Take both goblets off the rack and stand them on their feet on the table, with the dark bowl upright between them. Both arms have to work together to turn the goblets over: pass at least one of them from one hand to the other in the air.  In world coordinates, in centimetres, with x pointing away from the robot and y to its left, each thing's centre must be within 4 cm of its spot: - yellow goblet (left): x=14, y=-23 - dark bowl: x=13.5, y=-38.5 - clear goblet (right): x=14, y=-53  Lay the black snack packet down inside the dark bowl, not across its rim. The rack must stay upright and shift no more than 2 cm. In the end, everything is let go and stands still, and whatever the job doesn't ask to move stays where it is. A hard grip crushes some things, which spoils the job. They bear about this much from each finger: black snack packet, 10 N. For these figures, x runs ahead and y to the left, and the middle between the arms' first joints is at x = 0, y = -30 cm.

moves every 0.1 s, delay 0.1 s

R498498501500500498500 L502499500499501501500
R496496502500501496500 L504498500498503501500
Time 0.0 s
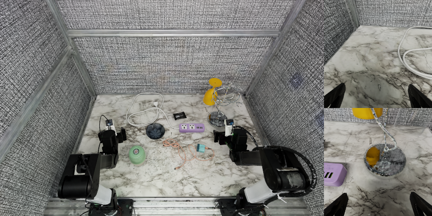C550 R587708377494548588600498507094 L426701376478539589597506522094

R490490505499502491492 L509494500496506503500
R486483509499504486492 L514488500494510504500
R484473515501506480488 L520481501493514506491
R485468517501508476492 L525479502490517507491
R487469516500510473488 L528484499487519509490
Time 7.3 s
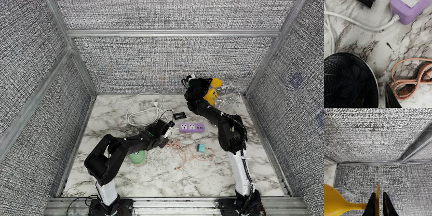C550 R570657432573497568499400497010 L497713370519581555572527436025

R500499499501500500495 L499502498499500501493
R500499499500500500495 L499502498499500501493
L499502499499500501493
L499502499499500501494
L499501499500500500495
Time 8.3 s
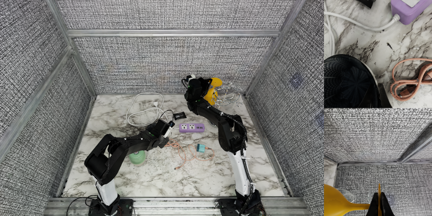C550 R570657432573497568499400496004 L497713371519581556572527436008

R500495499501501501500 L499496498
R501490499503501501500 L500487497
R501486499504501502500 L500479496
R501485499504501502500 L501470495
R501484499504501502500 L503464496
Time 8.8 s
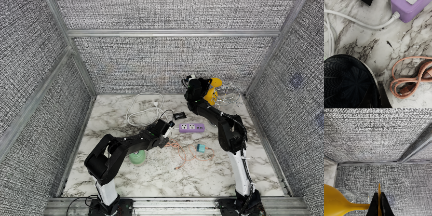C550 R570657432573497568499400496004 L497713370517583554572527436008

R501483499504501502500 L505459498503500498500
R501483499504501502500 L508461502505500497500
R501484499504501502500 L509462503506500496500
R501486499504501502500 L509464503506500496500
R501486499504501502500 L509465504506499496500
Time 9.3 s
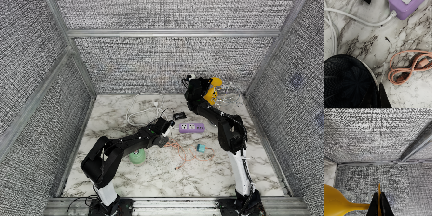C550 R570656432573497568500400495004 L496708367515585550571526435008

R501488499503501501500 L510464505507499496500
R500493499 L510463506507499495500
R500496499 L509463506508499495500
R500498499 L508463505508499496500
R500498499 L508465506508499496500
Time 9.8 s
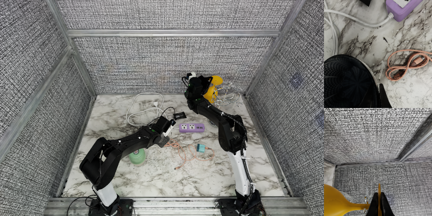C550 R570653432573496568501400493004 L497705366515586549571525434008

L507468507508499496500
L506470509508499496500
L505471509508499496500
L506471509508499496500
L506471510508499496500
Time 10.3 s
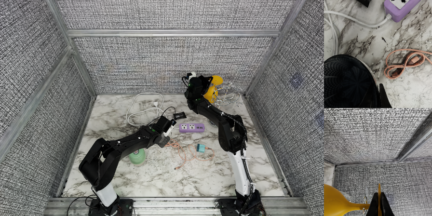C550 R570653432574495567501400492004 L497704365516586549571525434008

L506474509508499496500
L504483506506499497500
L502494503
L501500502
L501502502
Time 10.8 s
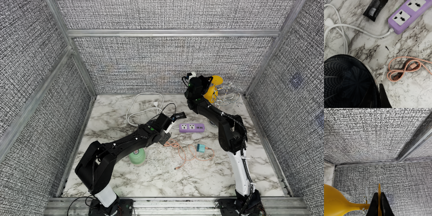C550 R570653432574495567501400492004 L499696367518582555572527436008

L501502501
L501502501
L500503500
L500503500
L499504499
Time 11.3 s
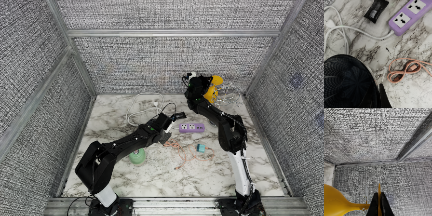C550 R570653432574495567501400492004 L499696367519581556573527437008

L499504499
L499504499
L499504499
L501503496
R500500501 L503503493499501501500
R498500503500498500500 L509501485499502501500
R497500504500497500500 L513500477499503501500
R494502505499495499500 L517498469498503501500
R492502506499494499500 L517496464498503501500
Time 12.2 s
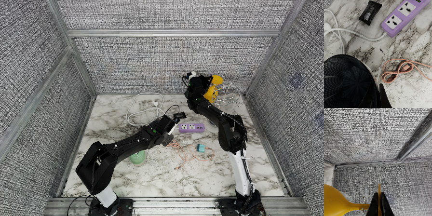C550 R570652432574495568501400492004 L504696364521581555571527434008

R489502507499492499500 L516492462499502501500
R488503508499492499500 L515491462500502501500
R483503508499491499500 L514493462500501501500
R479503508499491499500 L513496462499501502500
R470503504499491500500 L512500463499501502500
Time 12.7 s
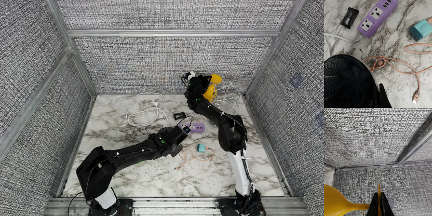C550 R568652434570495571501400492004 L515694349526581553565526429008

R463504501499491500500 L513500464499501502500
R459508494498493502500 L514500465
R459510488497494504500 L514501465500500502500
R465511481496496507500 L515502466500500502500
R471508475496497510500 L517503468500501502500
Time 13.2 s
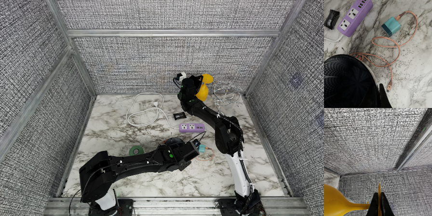C550 R554651432562496578504400491004 L524695332529581551561525425008

R481501470497497514500 L518506470
R488495465498498518500 L518509471500500503500
R493497464497497522500 L517514472501500503500
R494504464496497523500 L516517473501500503500
R494512468494495524500 L515520475501500502500
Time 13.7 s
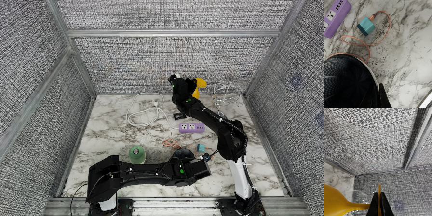C550 R544648421557509582525403493004 L533699318531582548556525421008

R493515471493494525500 L518520476
R495515474493493526500 L518518479502499500500
R497512475494493528500 L518517481502499500500
R498509475495493528500 L513516488
R498510475495493528500 L510515493
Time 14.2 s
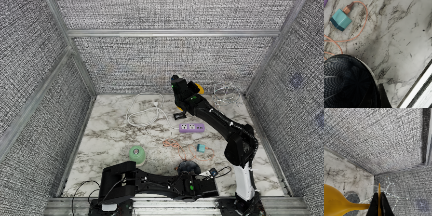C550 R542649412544528585554416500004 L540708306531583546553525419008

R497514477494493528500 L505513498502498500500
R496517478493492528500 L503512500503498500500
R495518478493492527500 L501510502503499501500
R497516479493492527500 L498510502503499502500
R497513480494493528500 L495510502502499503500
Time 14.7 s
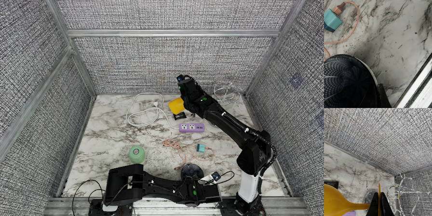C550 R540650403523543587579439509004 L543711304534582547555523420008

R496511480494493528500 L492509503502499504500
R495510480495493529500 L491509502502499505529
R494509480495492529500 L490509502502499505529
R493508481496492530500 L490510502502499505517
R492506482497492530500 L490510500501499505500
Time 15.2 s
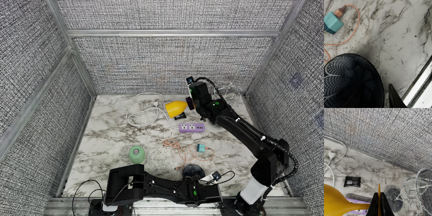C550 R540651395501552585593468519004 L544711305535580548556524420036

R491504483497492530500 L492509500500500505500
R490503483497492530500 L494507499499500504500
R491502489498494523500 L495504499
R491502489498494521500 L497502500
R491503490498494520500
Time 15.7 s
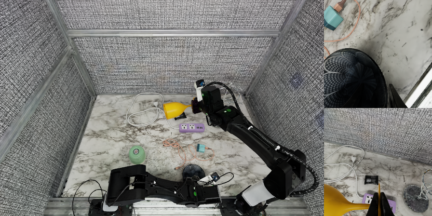C550 R539651389479551583597498526004 L542713305531581549555527421036

R493505489498494519500
R495503492498496515500
R495501492499496514500
R495501492499496515500
R497504491498496514500
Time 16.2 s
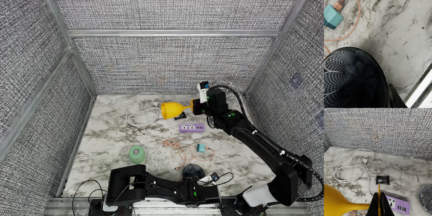C550 R538652385466548581594515530004 L542714305531582549555527421036

R497502492498496513500
R496502493499497512500
R496502495499497509500
R498503497499498506500
R499503499499499504500
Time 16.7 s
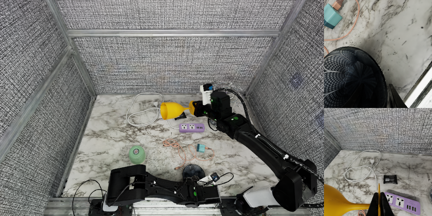C550 R537651383459544580591527532004 L542714305531582548554526420036

R500504499
R500505499
R500505499
R500503499
hold
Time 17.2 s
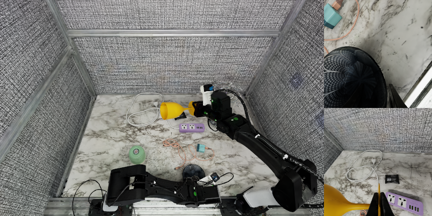C550 R537653383457544579590530532004 L542714305531582548554526420036

hold
hold
L500496498
L498493496
L495486494
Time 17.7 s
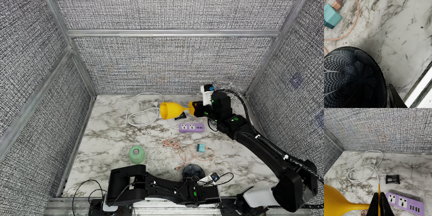C550 R537652383457543579590530533004 L542714305531582548554526420036

L492478491501500498500
L488469494502501494500
L484460498503502491500
L478459511504502487508
L478462519505503485508
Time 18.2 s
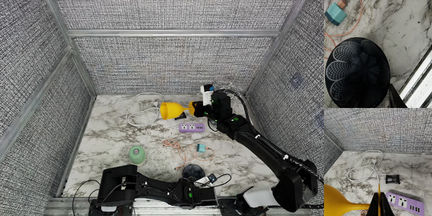C550 R537652383457543579590530533004 L537709302533581548554525419038

L478466525506505483509
L481467529507505481505
L485465528507507479508
L487463526507508478506
L489461525507509478508
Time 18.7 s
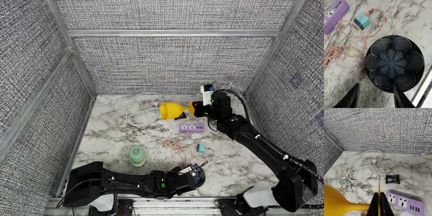C550 R537652383457543579590530533004 L523700313547572551555521419052

L489461524508510478505
L489461523508511478507
L488462522508511479505
L488461521509512479508
L488461520509513479506
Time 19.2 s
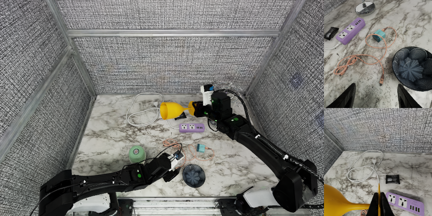C550 R537652383457543579590530533004 L513692325563558552556513418063

L487461519510513479508
L487461518510514479505
L488460516511515479507
L488459514511515479505
L488458513512516479508
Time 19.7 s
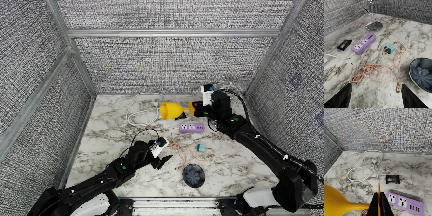C550 R537652383457543579590530533004 L502684337575541552555506417075

L487457512513516479506
L486457512514516479508
L486459511514516480505
L487459510514516480507
L486457510514515480505
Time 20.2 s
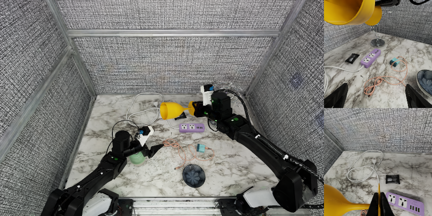C550 R537652383457543579590530533004 L492675349585520549550499413087

L491455511514515481506
L495452512514514483500
L505447514515513484500
L510442517517510485500
L513445516515508487500
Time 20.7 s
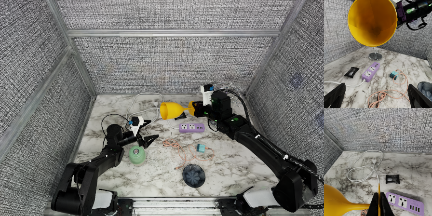C550 R537652383457543579590530533004 L489667358591500540540493409094

L512451514513506489500
L510460508511505492500
L509468504509504494500
L506477500507503496500
L504482498506502497500
